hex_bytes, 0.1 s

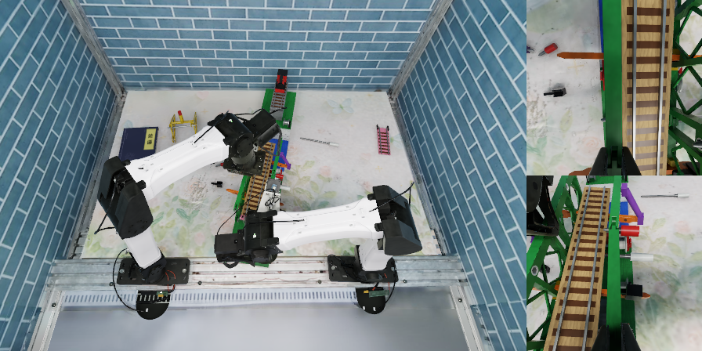R 31 705 300, 8 62 78, 99 7 -15, 11. L -29 709 423, 7 96 27, 98 -1 -20, 12. Camera 890, 2 87 49, 100 -2 0

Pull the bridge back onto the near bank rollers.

7E88087EA7FA80080AFFF7DE8128007FE808811FFF
